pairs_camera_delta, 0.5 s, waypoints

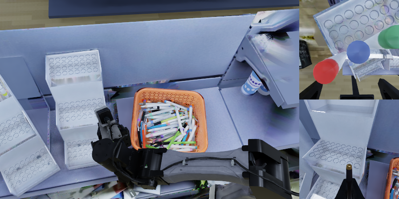R -138 75 750, -47 -53 71, 88 -36 32, 8. L -466 60 608, -16 10 98, 98 -13 17, 92. Camera 893, 9 -52 -85

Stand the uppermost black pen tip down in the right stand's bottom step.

R: position x=-27 y=+27 z=-20 rotation rx=+15.4 ry=-3.2 rz=+20.2 grip=-8 | L: position x=+0 y=+0 z=+0
